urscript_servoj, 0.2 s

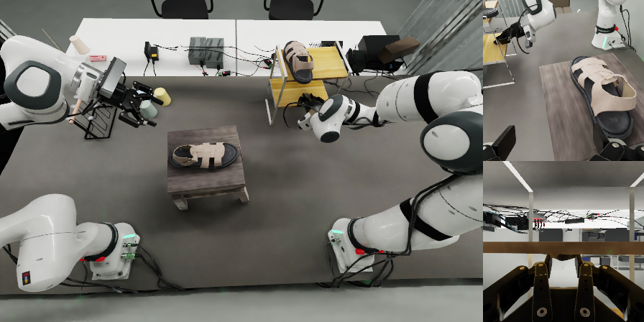R joints 2 17 12 -128 -151 143 -21, 670 -382 176, 93 -3 -36, 3 100 0, 37. L joints -75 -44 53 -141 -18 129 80, 389 254 395, -9 -77 -63, -99 11 0, 88. Camera -22 -8 932, 40 -3 -92, -2 -100 2
servoj([0.0350, 0.2932, 0.2147, -2.2426, -2.6423, 2.5007, -0.3685]) # right
rq_move(148) # right
servoj([-1.3109, -0.7754, 0.9234, -2.4668, -0.3061, 2.2583, 1.3956]) # left
rq_move(0) # left

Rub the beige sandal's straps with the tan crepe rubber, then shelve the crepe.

servoj([0.0485, 0.2901, 0.2147, -2.2510, -2.5755, 2.4772, -0.4016]) # right
rq_move(205) # right
